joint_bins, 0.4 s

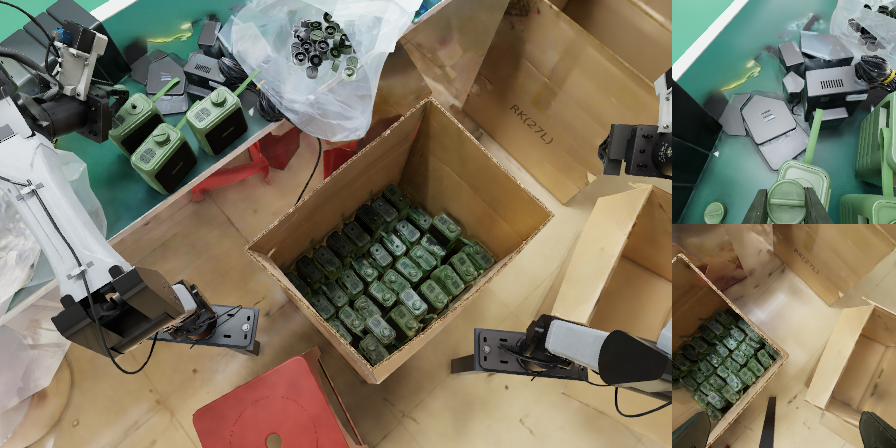R joints -12 76 99 -84 -4 -11, 269 -364 880, 49 -4 -87, -1 -100 4, 92. L joints 41 75 89 -70 43 49, 294 418 893, 75 -25 -61, -35 -94 -5, 23. Camera -99 47 1487, 34 3 -94, 9 -100 0

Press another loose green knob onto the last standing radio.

128 128 128 128 128 128 255 128 128 128 128 128 128 0
